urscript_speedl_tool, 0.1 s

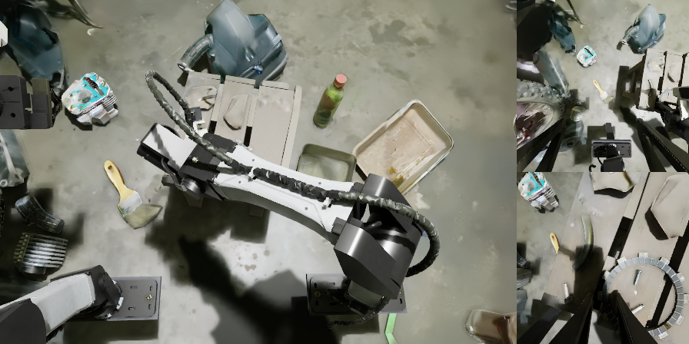R -68 679 249, -6 91 41, 98 -2 20, 32. L -314 463 260, -2 88 48, 100 0 3, 93. Camera 1020, 6 94 33, 100 -7 0

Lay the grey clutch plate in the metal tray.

speedl(in_tool([0.000, -0.002, 0.004, 0.00, 0.00, 0.00]), a=5) # right
rq_move(166) # right
speedl(in_tool([0.000, 0.000, 0.000, 0.00, 0.00, 0.00]), a=5) # left
rq_move(0) # left
